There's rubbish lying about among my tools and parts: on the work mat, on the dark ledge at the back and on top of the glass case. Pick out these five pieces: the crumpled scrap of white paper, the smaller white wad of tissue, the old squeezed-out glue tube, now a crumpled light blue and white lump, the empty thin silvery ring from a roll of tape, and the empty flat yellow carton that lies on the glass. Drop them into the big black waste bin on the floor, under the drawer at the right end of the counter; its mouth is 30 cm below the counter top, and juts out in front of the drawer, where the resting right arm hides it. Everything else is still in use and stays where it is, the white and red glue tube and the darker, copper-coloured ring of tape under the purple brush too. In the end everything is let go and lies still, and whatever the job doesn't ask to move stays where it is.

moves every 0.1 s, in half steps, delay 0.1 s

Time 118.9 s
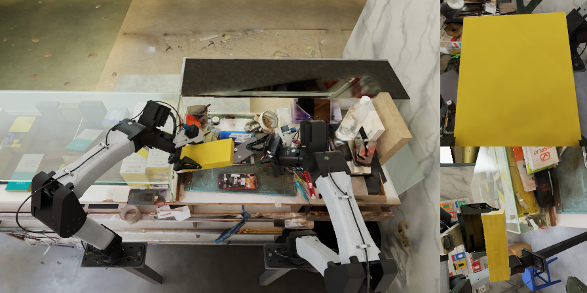C556 R527661348417546533543589484081 L491671352586551490490498401087

R474498488496494507500 L541492491498508499490
R479500492495496504500 L535494496
R482502495 L534494498497504501490
R481502497499498502500 L534494498
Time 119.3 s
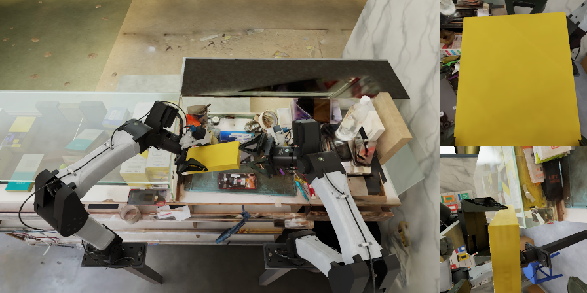C556 R522661347415544529541590485082 L496670349586550487487497401087

R485504498 L533496500
R487504499499500502500 L532498499
R487504499 L532498502501504503490
R487502499 L534496503
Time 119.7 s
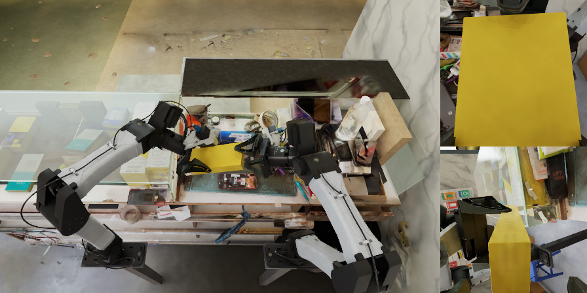C556 R519661346414543527540590485082 L499669348586549485485495401087

R492502497499500502500 L528498504
L522502502
L518502505
L517504506
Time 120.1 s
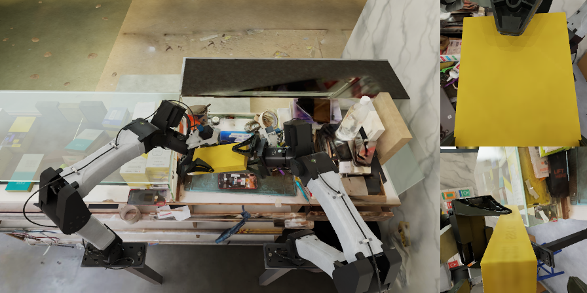C556 R517662346413543526540590484082 L501668348586549485485496401087

L517502506
L517502506
R499496497 L517502506
R499496497 L517504504
R501496498 L517504504
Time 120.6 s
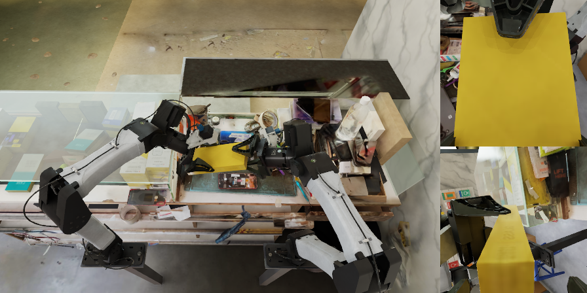C556 R517662347413542526540590484082 L501668348586549485485496401087

R499496497 L512504503
R499496497 L510502504
R499496497 L510502504
R499496497 L511502502
R499496497 L510502504
L511502502
L511504502
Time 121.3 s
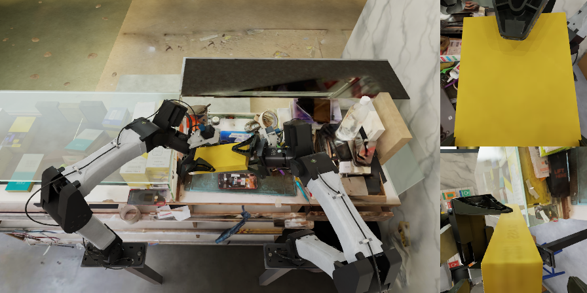C556 R517662346413542526539591484082 L502668348585550485485496401087

L511504502
L511504502
L508504503
L509502501
L508502503
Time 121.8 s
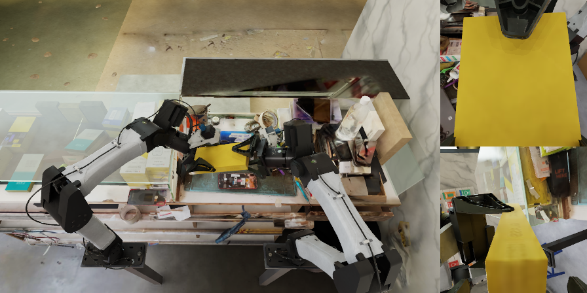C556 R517662346413542527539591485082 L502668348585550484485496401087

L506500502
L506500502
L506502502
L506502502
L506502502
L506502502
L506502502
L504502500
hold
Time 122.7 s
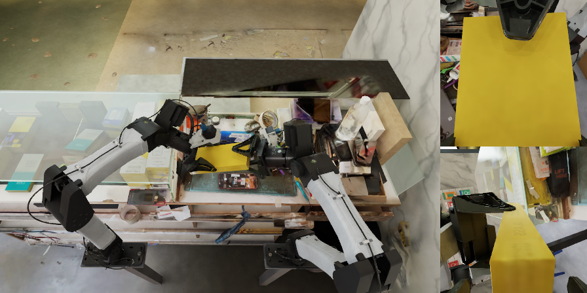C556 R517662346413542527539591485082 L503668348585550484484496401087

hold
hold
R503502499500500500478
R503504499500500500478
R503504499500500500460
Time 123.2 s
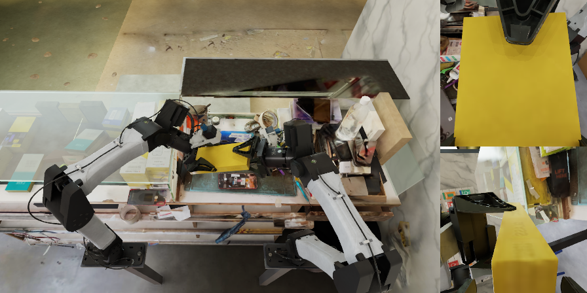C556 R517661346413542527539591485066 L503668348585550484484496401087

R503504499500500500460
R502504501500500500465
R502504501500500500484
R502504501500500500487
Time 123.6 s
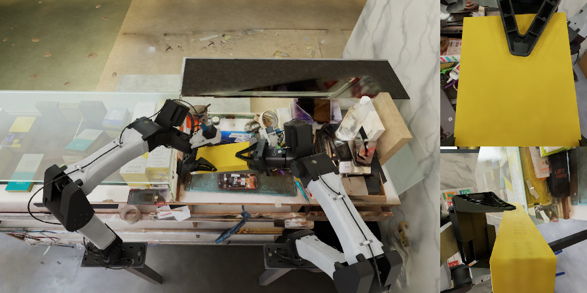C556 R517662346413542527539591485024 L503668348585550484484496401087

R502504501500500500488
R502504501500500500488
R502504501498500499488
R502504501 L500500500498500499514
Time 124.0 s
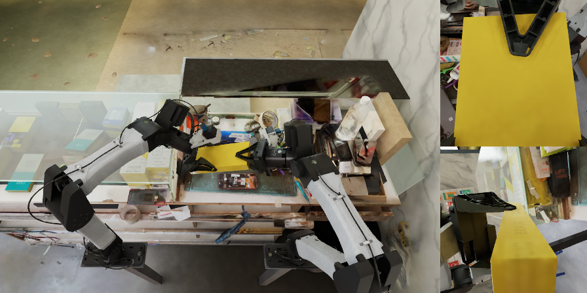C556 R517661346413542527539591485023 L503668349585550484484496401087

R502504501 L500500500498500499507
R502504501 L500500500498500499505
hold
hold
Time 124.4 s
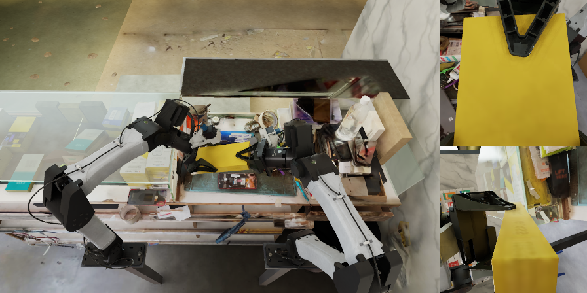C556 R517662346413542527539591485021 L503668349585550484484496401092

hold
R510498499503502499490 L486488503
R523492498504508498490 L473476509499496502500
R543482499510516495490 L457466520501492503500
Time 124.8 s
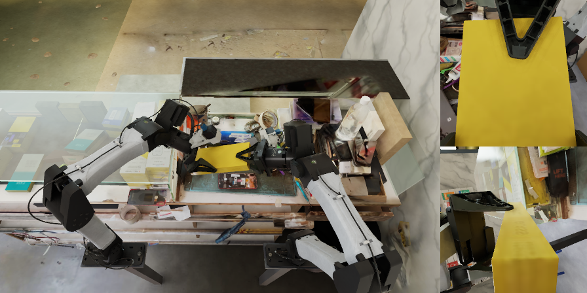C556 R518662346414543527540590484021 L503668348585550483484495401092

R563474502514524492490 L443458530502486504500
R570468502518528490490 L434460536504482505500
R571462500522528488490 L431460537504478505500
R570454497525530487490 L430464536505476508500
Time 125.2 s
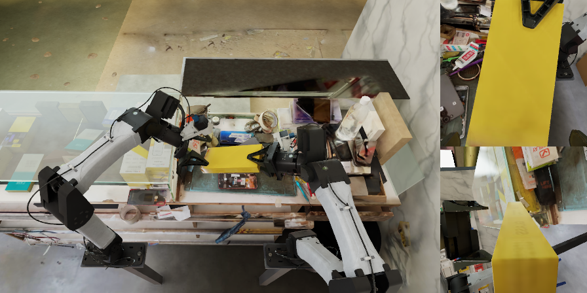C556 R527662345420546538542589480021 L495664352584553487492489401092

R572452498529530485490 L425466535505472510500
R573454494528532482490 L422468533507470512500
R574460492525534480490 L419472534506466513500
R573462490524536477490 L417476533505464515500
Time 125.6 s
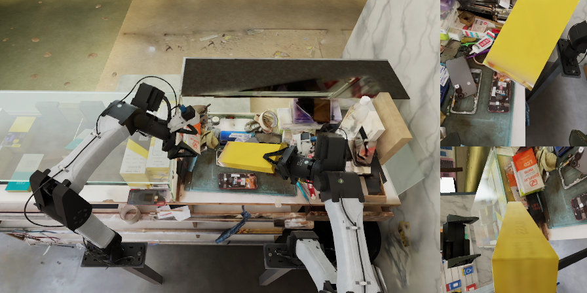C556 R539659343431548555544587479021 L485661358582557497506487401092

R574462488522536476490 L417478530502462515500
R575466486520538472490 L415482529499460516500
R576470484518538471490 L412484527498460518500
R576472482518540469490 L411486524498458518500
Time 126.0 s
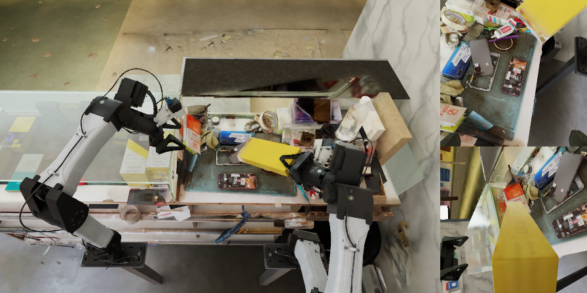C556 R551656340450550570549583475021 L474659363577563509524485404092

R577474480516540467490 L411488521498458518500
R575476474511540467490 L411488517498456518500
R575476474508542465490 L409488516498456518500
R574476473505540465490 L407490512498456518500
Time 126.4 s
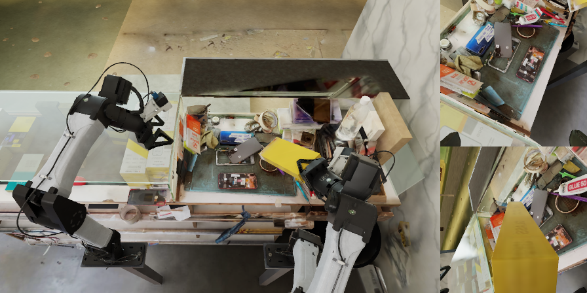C556 R563655337475554581554577466021 L462659367568570521544484412092

R576478470501542465490 L406490509498454518500
R577482468498542466490 L404492505496454517500
R575482467496540465490 L405492501495454518500
R574484466493538467490 L403492500495452518500
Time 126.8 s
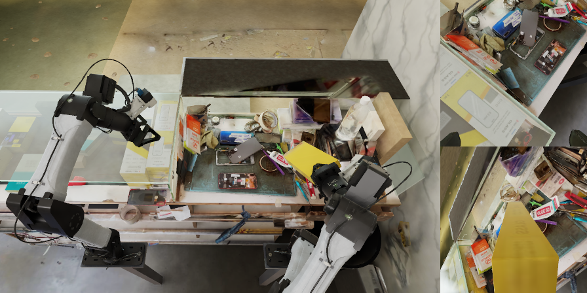C556 R575655333502558582554568451021 L449659369558575531563484424092

R572484465490538467490 L405492497496452517500
R572486465488536471490 L404492494496452517500
R576488466483536475490 L403492488496452517500
R577490464481534478490 L404492484495450518500
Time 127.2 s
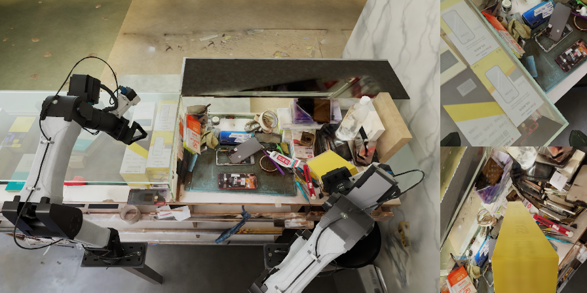C556 R586656328526561575551557436021 L437659370544580540579486440092

R578494467480532483490 L405490482495450518500
R575498467479530484490 L404490479495450518500
R573496468480526487490 L404490477498450518500
R574496466480526490490 L404492472496448517500
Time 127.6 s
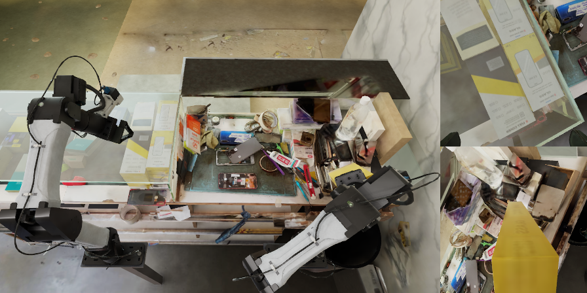C556 R597658323541568561541547422021 L424659369529584545591489460092

R575496467480524490490 L405492466496448517500
R574500469481522493490 L406494462494448517500
R574500469481520493490 L407494460494448517500
R574502469483520494490 L430494468498462515500
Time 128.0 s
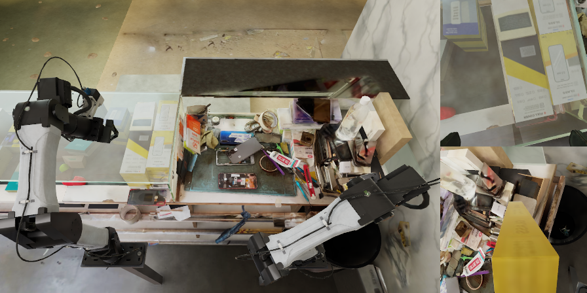C556 R608661319546574548530538413021 L412658366514587547598494483092

R573502471482518495490 L456492477500476512500
R570506471483516496490 L473494478501486510500
R570510471485516498490 L479496482499490509500
R570514471487514499490 L480496483500490507500
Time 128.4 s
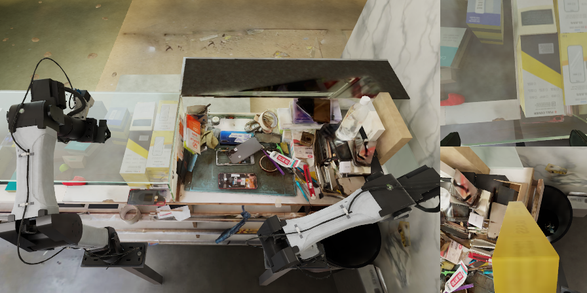C556 R619666315547580537522530407021 L407658365507588547600496493092

R567518474487514501490 L482496484500492507500
R563526476486512503490 L483496482500492507500
R562530478487510506490 L483496482500494507500
R558534475487510506490 L483496482500494507500
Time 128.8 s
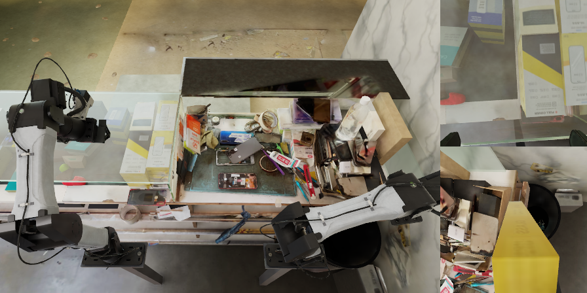C556 R629672312544585528515524404021 L407658365506588547600496494092

R557538477488510507490 L483496482500494507500
R553542479488508507490 L483496482500494507500
R551548480489508510490 L483496482500494507500
R545556481491508511490 L486498484498494506500
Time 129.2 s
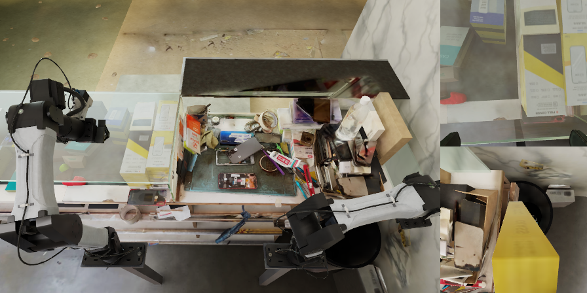C556 R638679310539589522510520403021 L406657364505588548600497495092

R542560482490508512490 L492502490
R537562483491506514490 L495504497
R536562485491506514490 L497506498
R532566487491506514490 L498504499
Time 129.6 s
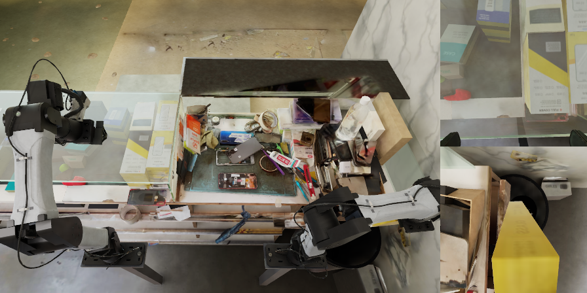C556 R644689309532593518507517402021 L405657362502588548600500497092

R529568488491504514490 L498504499
R524570489493504515490 L498504499
R523570491493504515490 L498504499
R519570493493504515490 L498504499
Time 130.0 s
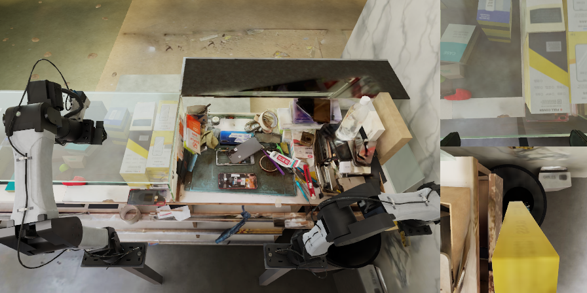C556 R648701309523596515505514401021 L405657362502588548600500497092

R516572494494504513490 L498504499
R510574495493504515490 L498504499
R506574494493504515490
R504574498493502515490
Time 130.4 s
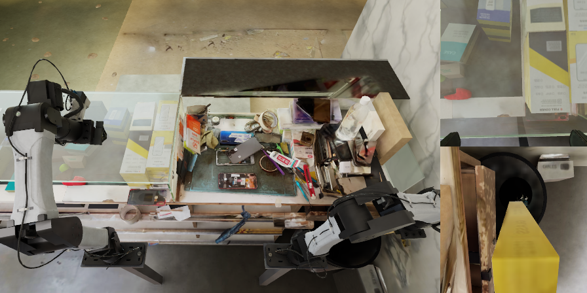C556 R650713309515598513504512401021 L405657362502588548600500497092

R500574500495502516490
R499550497496504510490
R496546500496502510490
R499540502496502507490
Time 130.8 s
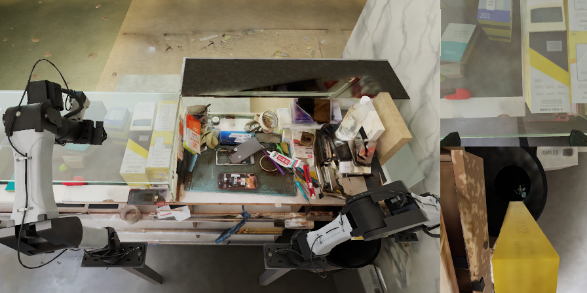C556 R650723309507599511503511401021 L405657362502588548600500497092

R498546503496502510490
R496536502496502507490
R496530502497502505490
R496526502497502505490
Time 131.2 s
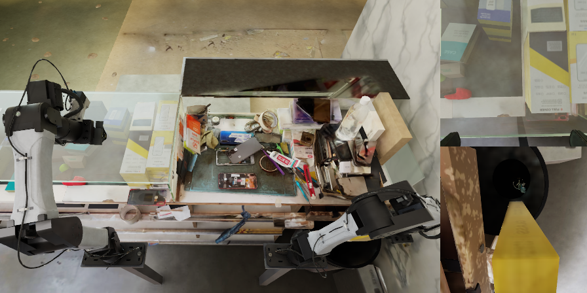C556 R650729309502599510503510401021 L405657362502588548600500497092

R496528502497502505490
R494528501497502505490
R496524502497502505490
R496524502497502505490
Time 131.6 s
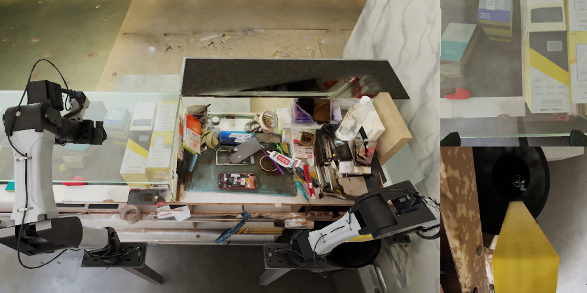C556 R649732310500600510503510401021 L405657362502588548600500497092

R495524504
R498520503
R499514502496504502530
R500510500496504502530
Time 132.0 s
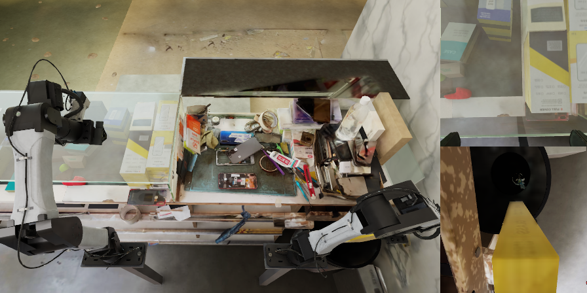C556 R648734310498600510504510401027 L405657362502588548600500497092

R500508500497504501518
R502506501
R500506500
R501506498
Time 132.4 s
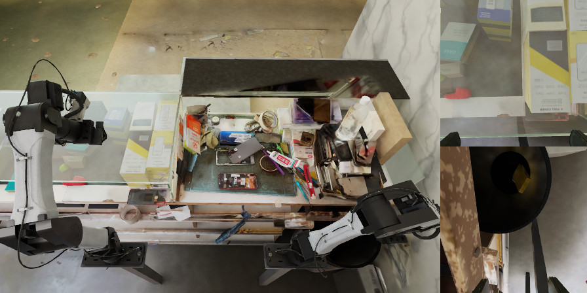C556 R648735310498600509504510401050 L405657362502588548600500497092

R500506500
R500506500
R500506500
R500506500
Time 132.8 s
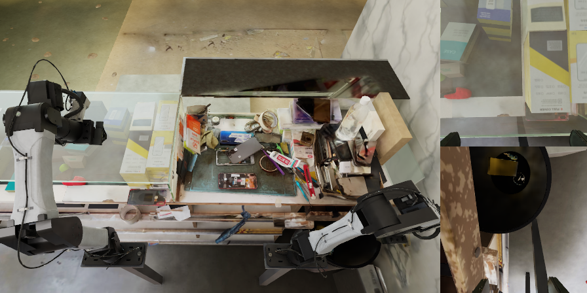C556 R648735310498600509504510401050 L405657362502588548600500497092

R501506498
R501506498
R499506497
R498506499
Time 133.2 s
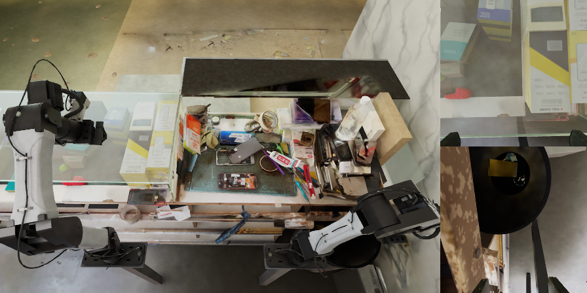C556 R648735310498600509503509400050 L405657362502588547600500497092

R498506499
R498506499
R498506499
R499506497
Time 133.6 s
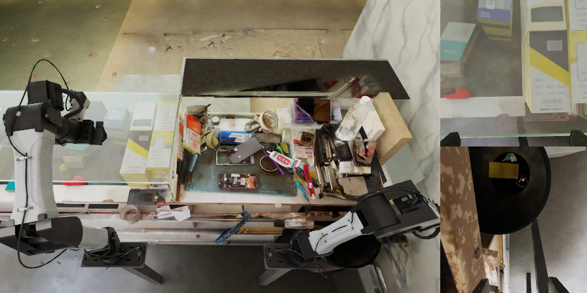C556 R648735310499600509503509400050 L405657362502588547600500497092

R498506499
hold
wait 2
R492486497500500500506
R484470495501500498506
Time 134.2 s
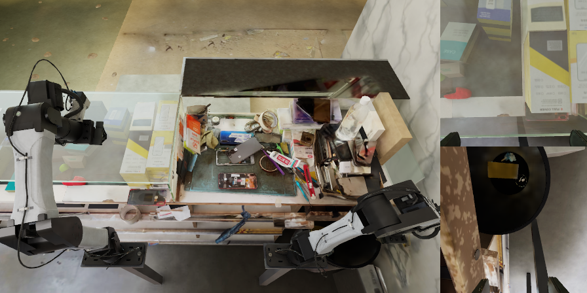C556 R648735310498600509502509400051 L405657362502588547600500497092

R474446493503500495512
R469418492505500489509
R469402492507500485514
R469402492507500485510
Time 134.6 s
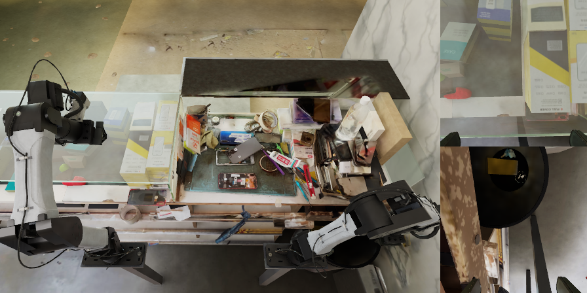C556 R643729309499600509502509400066 L405657362502588547600500497092

R465408492508500488514
R463412491508500488509
R461410490508500488514
R461410490509500486510
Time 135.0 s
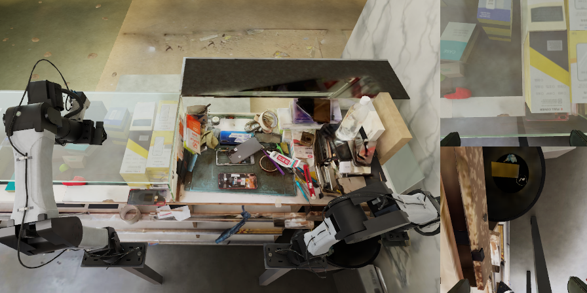C556 R637715308504599510503510401085 L405657362502588547600500497092

R478436493509498489505
R496460500508498491500
R502478501506498494500
R502480501505498496500
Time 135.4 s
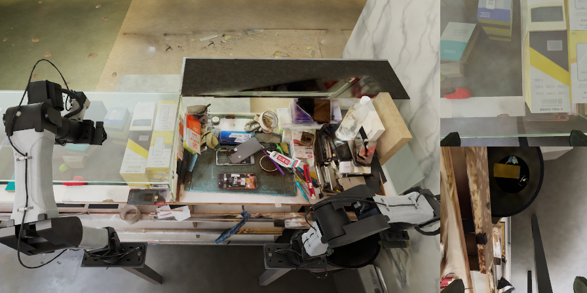C556 R633708307507599511502511401092 L405657362502588547600500497092

R502480501505498496500
R503480502505498496500
R503480502505498496500
R503480502505498496500
R503480502505498496500
R504480500506498494500
R504480500506498494500
R506480502504498493500
R506480502503498495500
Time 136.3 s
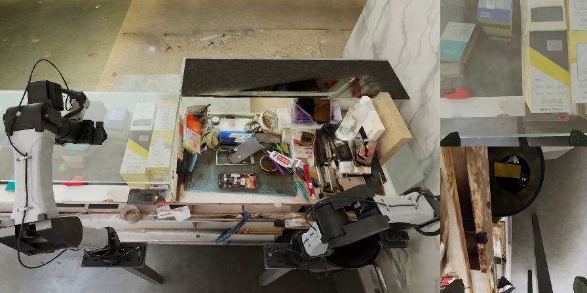C556 R633708307506599512503511401092 L405657362502588547600500497092

R504480500503498495500
R506480502504498493500
R508480503504498493500
R506480502504498493500
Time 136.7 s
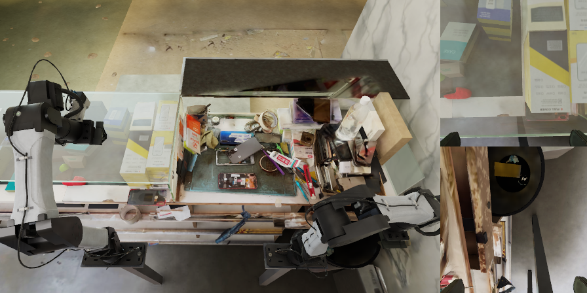C556 R632708307506599512503511401092 L405657362502588547600500497092

R506480502503498495500
R506480502503498495500
R506480502504498493500
R508480503504498493500
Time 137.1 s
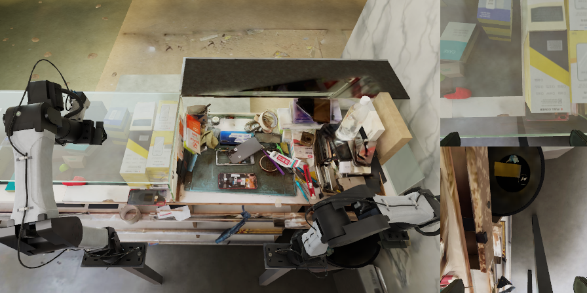C556 R632708307506599512503511401092 L405657362502588547600500497092

R506480502504498493500
R506480502504498493500
R506480502503498495500
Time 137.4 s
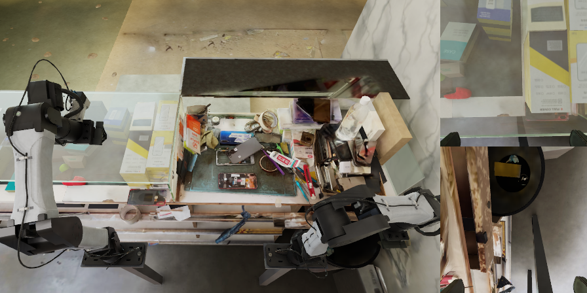C556 R632708307506599512503511401092 L405657362502588547600500497092

done
